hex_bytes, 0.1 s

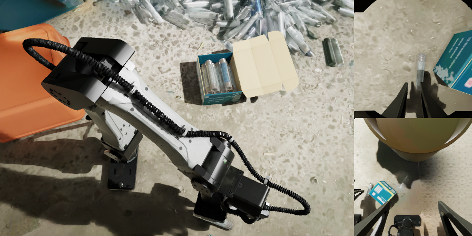R 124 442 -277, 44 90 -1, -2 0 -100, 94. L 90 695 88, 13 98 -17, -30 -12 -94, 25. Camera 750, 0 91 42, 100 0 0

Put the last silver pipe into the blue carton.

8008008008008008000007F87FA824800800800BD7
